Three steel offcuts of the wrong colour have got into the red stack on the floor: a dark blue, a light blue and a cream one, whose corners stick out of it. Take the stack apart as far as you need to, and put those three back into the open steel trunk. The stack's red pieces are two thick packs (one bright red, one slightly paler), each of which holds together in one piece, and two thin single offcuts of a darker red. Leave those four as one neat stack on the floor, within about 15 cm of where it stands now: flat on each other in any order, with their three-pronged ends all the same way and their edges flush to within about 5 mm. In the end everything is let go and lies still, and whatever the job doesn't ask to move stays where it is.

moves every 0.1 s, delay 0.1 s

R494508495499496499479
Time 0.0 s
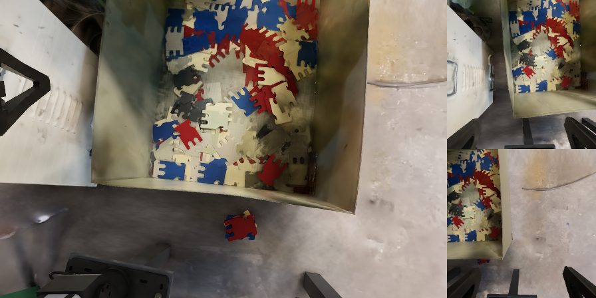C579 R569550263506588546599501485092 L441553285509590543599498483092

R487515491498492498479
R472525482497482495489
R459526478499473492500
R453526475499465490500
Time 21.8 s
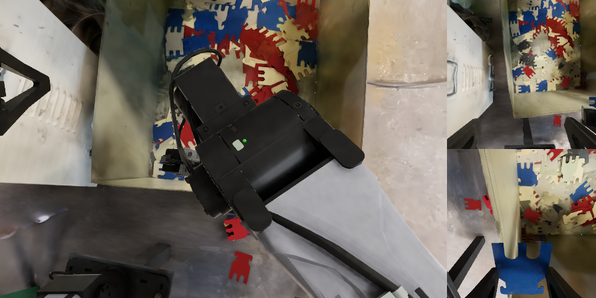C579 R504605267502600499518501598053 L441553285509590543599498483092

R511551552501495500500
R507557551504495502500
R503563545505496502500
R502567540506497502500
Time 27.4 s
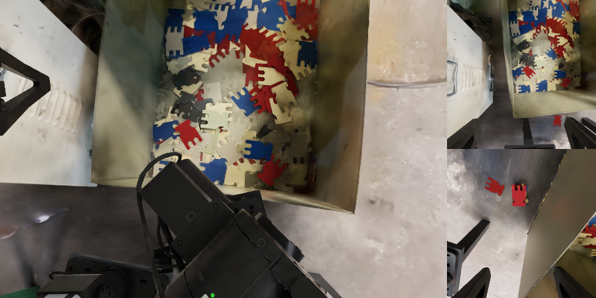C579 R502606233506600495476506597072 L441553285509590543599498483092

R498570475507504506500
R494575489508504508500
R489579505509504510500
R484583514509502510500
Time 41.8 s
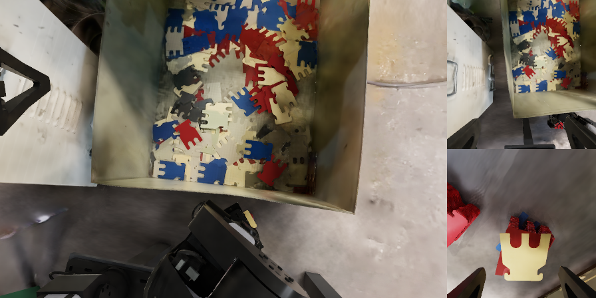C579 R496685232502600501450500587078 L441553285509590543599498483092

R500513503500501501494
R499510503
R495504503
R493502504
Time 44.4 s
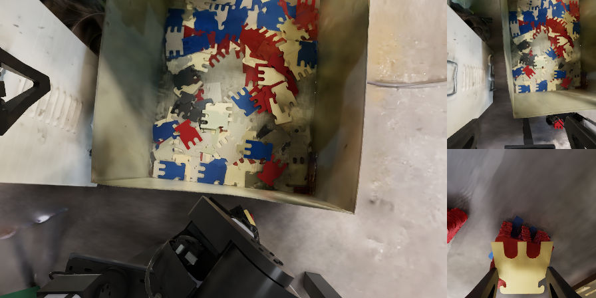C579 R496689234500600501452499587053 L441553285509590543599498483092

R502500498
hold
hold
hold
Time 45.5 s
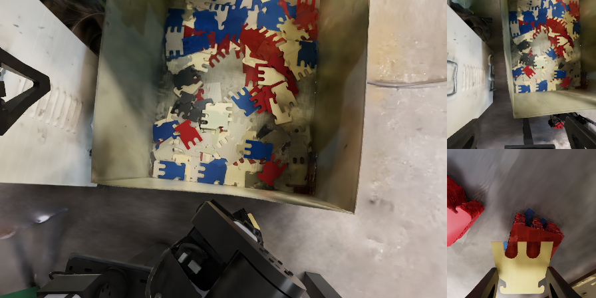C579 R500680230503600499451502587053 L441553285509590543599498483092

R513417490502500502500
R513416489
R513416487
R514417485498500496500
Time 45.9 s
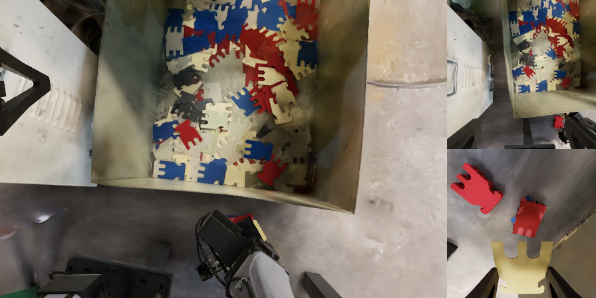C579 R500652230496600504451494587053 L441553285509590543599498483092

R517418483496501494500
R511417489496502494500
R505414497497504495500
R502415507497507495500
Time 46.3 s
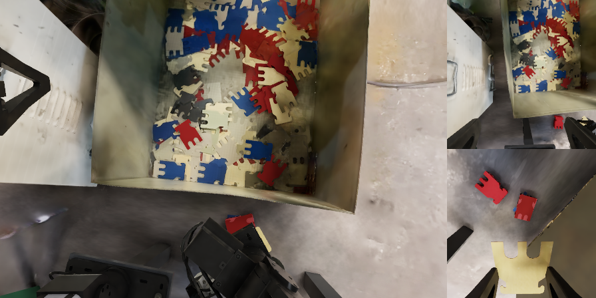C579 R500626230496600504453495588053 L441553285509590543599498483092

R503418514496510495500
R507428530496513495500
R510437543496515495500
R515464556496516495500
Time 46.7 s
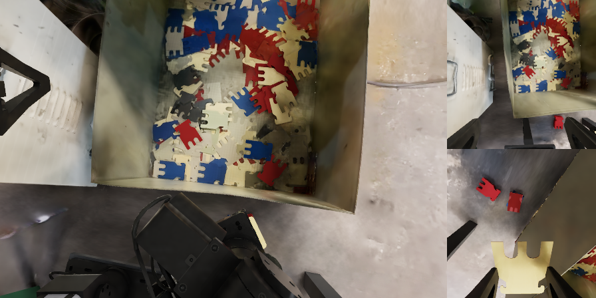C579 R497601241497600504464495593053 L441553285509590543599498483092

R517484563496515495500
R521509565497515497500
R519523567499514498500
R517539563501514500500
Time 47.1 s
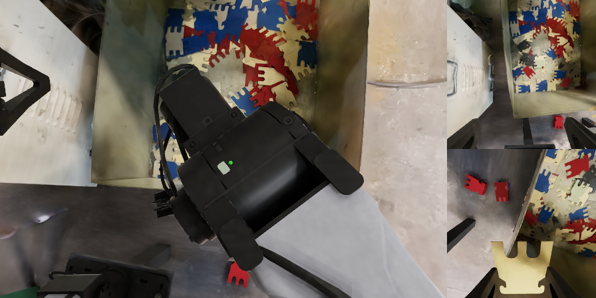C579 R504602262503600496484504599053 L441553285509590543599498483092

R511547564504513502500
R507556560507513503500
R503561558509514503500
R500567552510514503500
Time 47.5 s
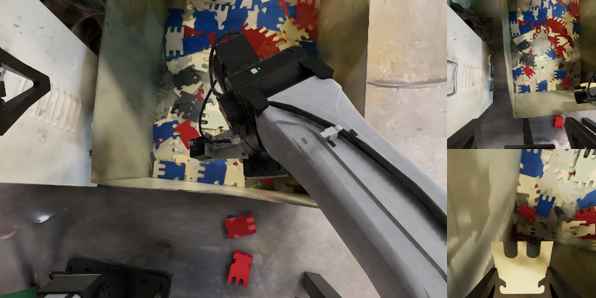C579 R509622276505599491499509600053 L441553285509590543599498483092

R500572546509514503500
R500576538509513503500
R500579531509512503500
R499578524509509503500
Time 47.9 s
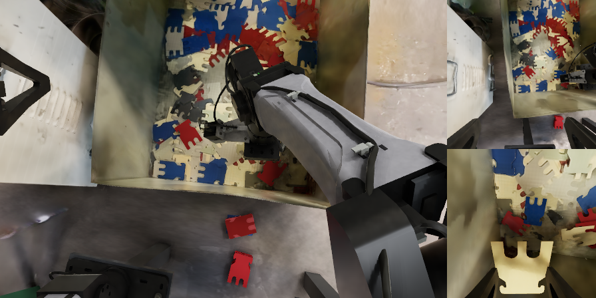C579 R511647284504600492511508599053 L441553285509590543599498483092

R498576519508505503500
R497567517508503503500
R497560516508502503500
R496548517508502503500
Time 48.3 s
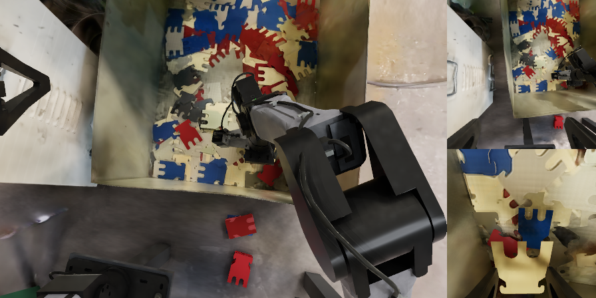C579 R512671283504600492514508599053 L441553285509590543599498483092

R495539518508502503500
R494527521509502503500
R494519522509502503500
R494509520508502503500
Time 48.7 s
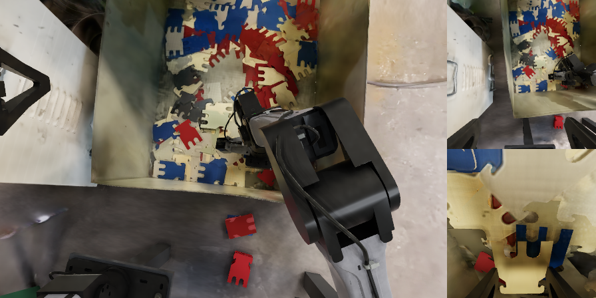C579 R512683283504600493514506599053 L441553285509590543599498483092

R495504518507502503500
R496500516506502502500
R496500514505501502500
R497500513504501502500
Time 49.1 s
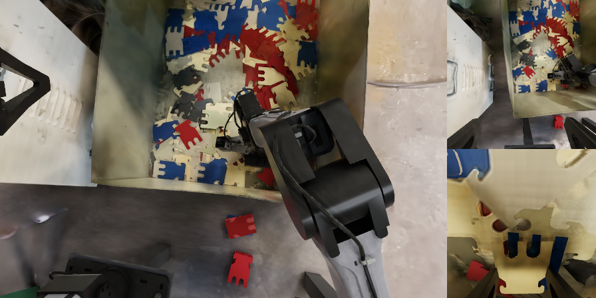C579 R511684285503600495515504599053 L441553285509590543599498483092

R497500513504501502500
R498500510504501501500
R499500506
R500501503
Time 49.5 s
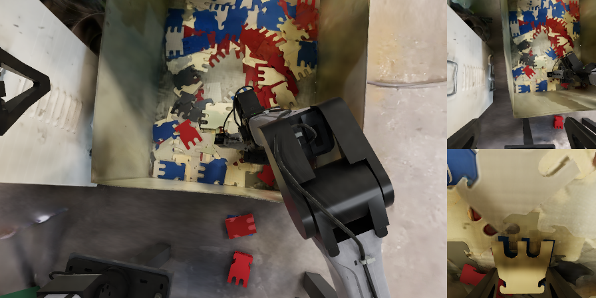C579 R510684288501600499515501599053 L441553285509590543599498483092

hold
hold
hold
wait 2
R501499500500500500519
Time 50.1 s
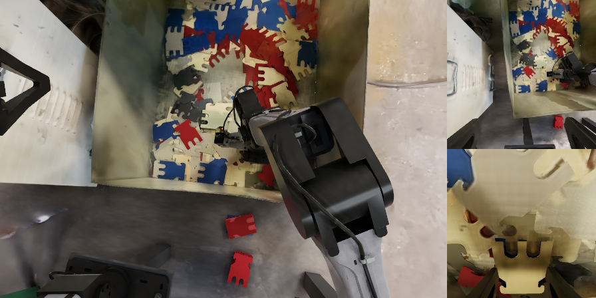C579 R510684288501600499516501599053 L441553285509590543599498483092

R501498500500500500519
R501483500500500500511
R501469500
R500443499
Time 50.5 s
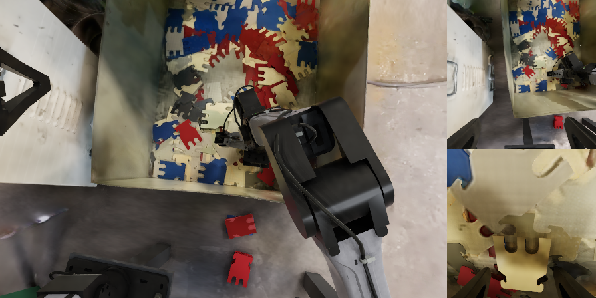C579 R510684288501600499516501599071 L441553285509590543599498483092

R500418499
R498400500501498500500
R499395497500496500500
R501400483497493499500
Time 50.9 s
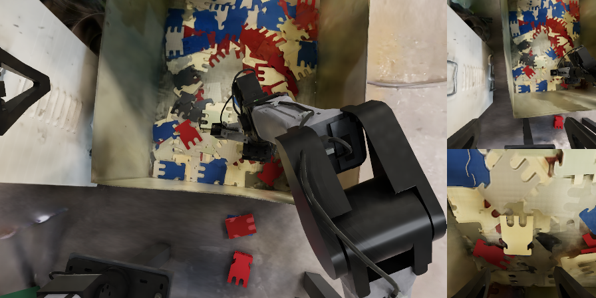C579 R509659292499600504516496599071 L441553285509590543599498483092

R503406472494491497500
R502409464494488497500
R501408461495487497500
R496407455497485498500
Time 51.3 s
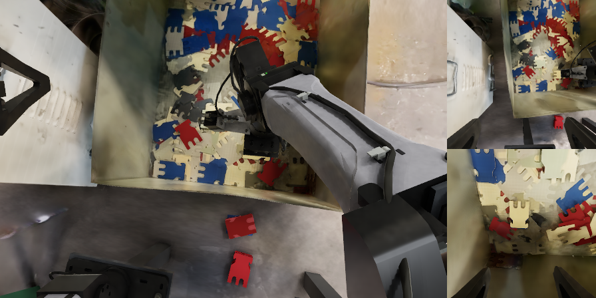C579 R510636288500600502512498599071 L441553285509590543599498483092

R493407450498484498500
R492415437498483498500
R493424428497483498500
R495443415497484498500
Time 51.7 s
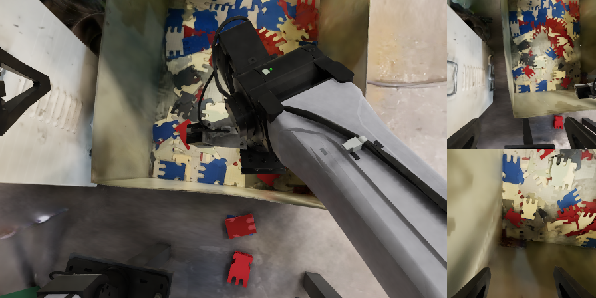C579 R505607275498600504497496600071 L441553285509590543599498483092

R499462404496485497500
R502491398495487496500
R503509403496489496500
R504533418497492497500
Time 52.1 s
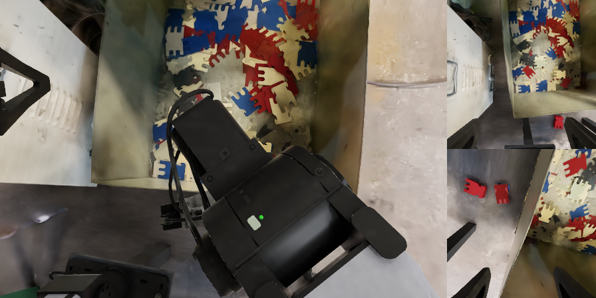C579 R503601245500600501480499598071 L441553285509590543599498483092

R502548434500495499500
R498563458502498501500
R492571475505500504500
R487575494506502506500
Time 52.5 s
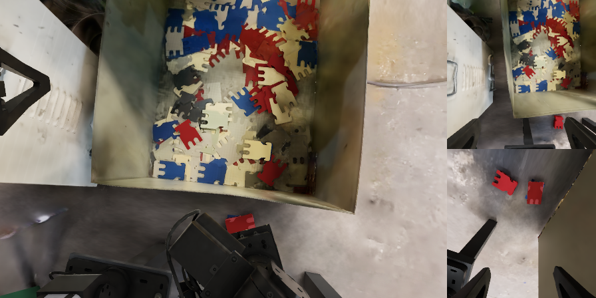C579 R506620225507600495474506596071 L441553285509590543599498483092

R483581504506502507500
R479581514507501508500
R475580520508500509500
R471576525508499510500
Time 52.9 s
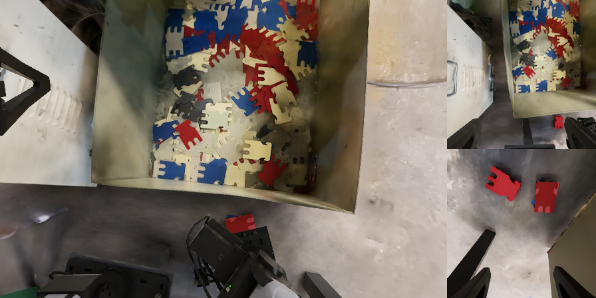C579 R506648224509599493477509597071 L441553285509590543599498483092

R471573527508498510500
R471563527508498510500
R468555529509498510500
R470543525508497510500
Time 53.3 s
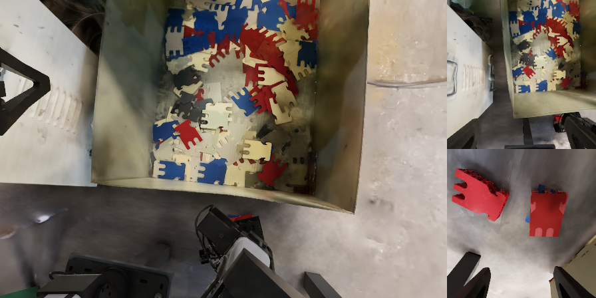C579 R502673228507600495478507597071 L441553285509590543599498483092

R477537519506497507500
R486526513505497505500
R490519509504497504500
R494509506503497503500
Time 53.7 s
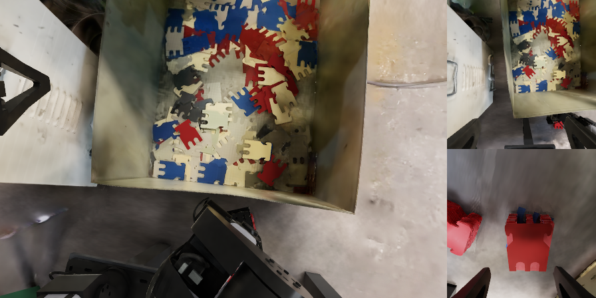C579 R498684232503600499477502597071 L441553285509590543599498483092

R496503504502497502500
R497499503502498501500
R498498502
R499498501
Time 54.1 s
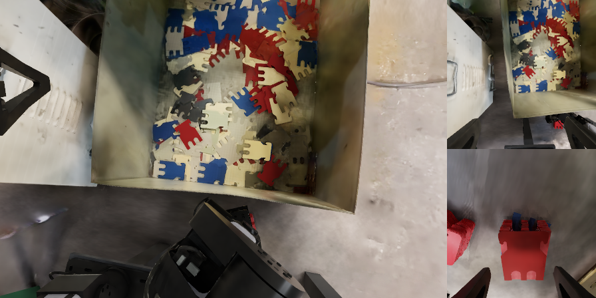C579 R497685232501600500477500597071 L441553285509590543599498483092

R499498501
R500498501
R500498501
hold
hold
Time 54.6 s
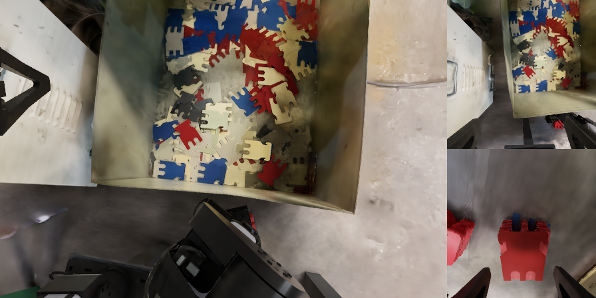C579 R497685232501600500476500597071 L441553285509590543599498483092

hold
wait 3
R500505501
R500511501
R500513501
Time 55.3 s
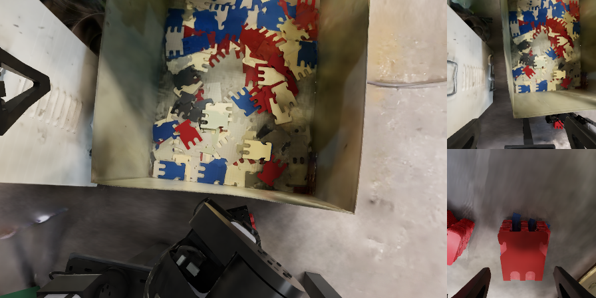C579 R496685233500600501476499597071 L441553285509590543599498483092

R501514500
R501512499
R500509500
R500508500
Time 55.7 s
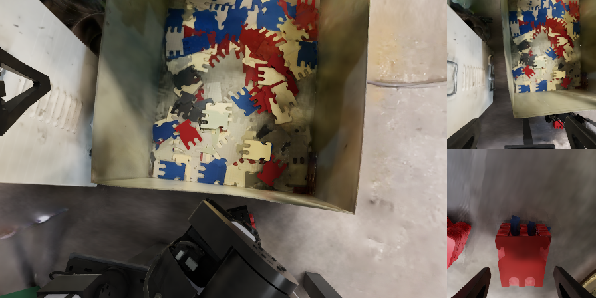C579 R496687233500600501476499597071 L441553285509590543599498483092

R501507500
R502507499
R502506499
R502503499
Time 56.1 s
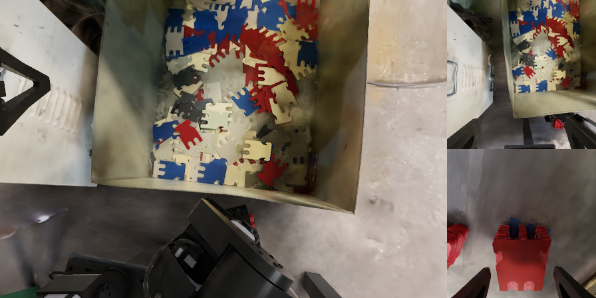C579 R496688233501600501476499597071 L441553285509590543599498483092

hold
hold
hold
R500501500
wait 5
R500500500500500500477
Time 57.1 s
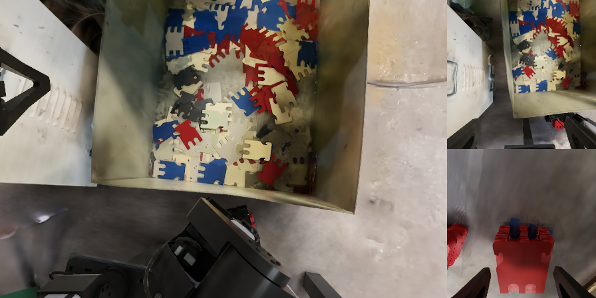C579 R496689233501600501476500597071 L441553285509590543599498483092

R500500500500500500477
R500500500500500500488
hold
hold
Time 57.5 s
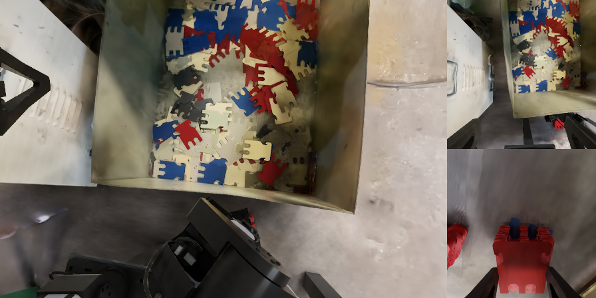C579 R497689233501600501476500597053 L441553285509590543599498483092

hold
R500500500500500500506
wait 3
R500490498
R500480496500502500500
R500475489500517500500
R499470483500531501500
R499476477499542501500
R500483474499549500500
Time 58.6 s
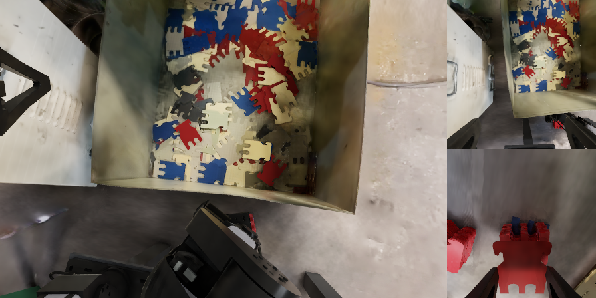C579 R496684231500600501490499600053 L441553285509590543599498483092

R500489475499553500500
R499491478500555501500
R496492481501555502500
R494492484502556503500
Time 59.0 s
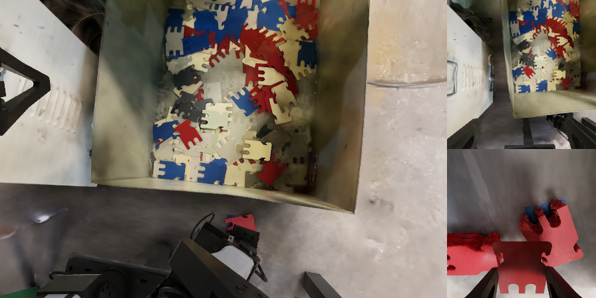C579 R498683221503600499541500591053 L441553285509590543599498483092

R493492484502556503500
R494493483502556503500
R494493483502556503500
R495494482502556503500
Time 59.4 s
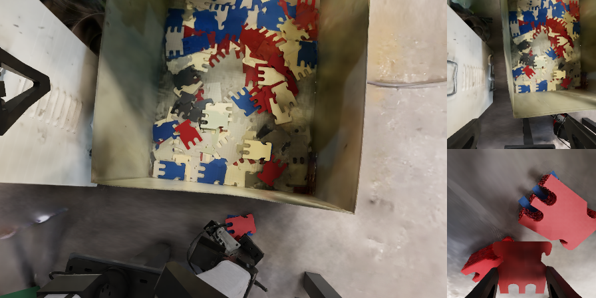C579 R497683216503600499580498560053 L441553285509590543599498483092

R496494481501557503500
R497495480501557503500
R498496477501556502500
R498496474501555502500
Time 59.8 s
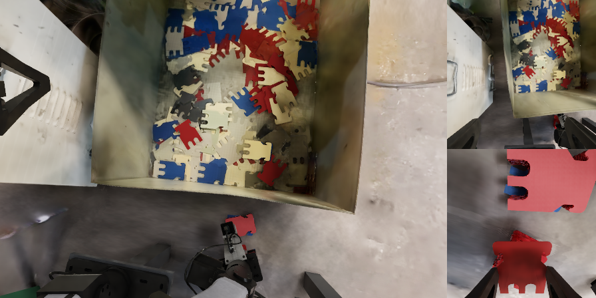C579 R497683210501600500599499514053 L441553285509590543599498483092

R500497475500543501500
R503497479500533500500
R505497488500522500500
R506497493500514499500
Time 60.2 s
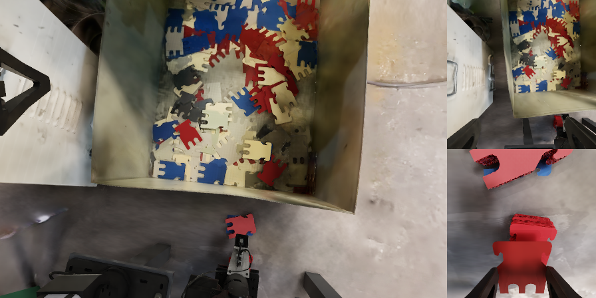C579 R495683203499600500598501481053 L441553285509590543599498483092

R507497497500508499500
R507497497500505499500
R507497497500503499500
R508498497
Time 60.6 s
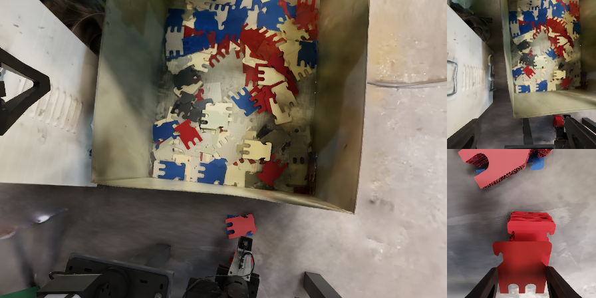C579 R495683203499600500597501475053 L441553285509590543599498483092

R506498498
R502498499
R499498500
R499498500
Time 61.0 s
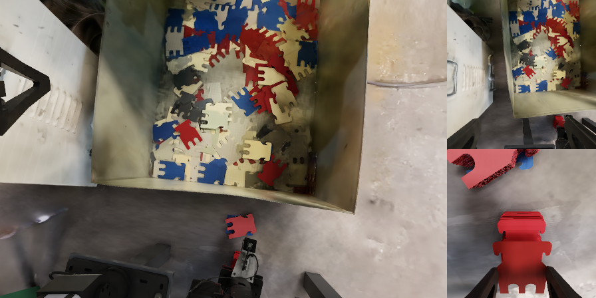C579 R497683202500600500596500474053 L441553285509590543599498483092

R499498500
R498498501
R497498501
R497498501
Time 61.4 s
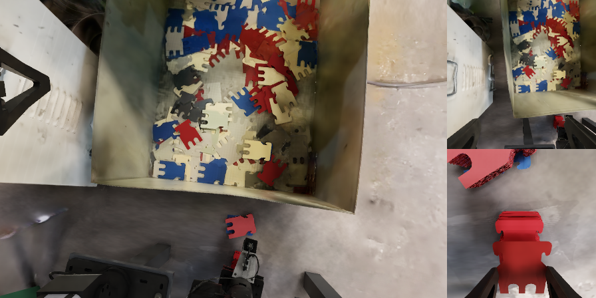C579 R498683202501600500596499474053 L441553285509590543599498483092

R497499501
hold
hold
hold
